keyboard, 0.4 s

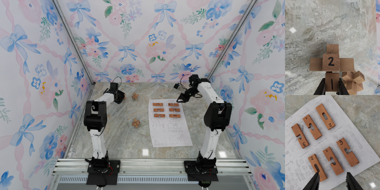R 289 747 562, -46 88 13, 53 16 84, 41. L -167 826 642, 27 79 55, 45 -61 66, 17. Camera 879, 0 78 63, 100 -1 0

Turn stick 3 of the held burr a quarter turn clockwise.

R> a44 r36 s25 k22 e29 j18 x1 L> d7 r40 s3 i3 e2 x13
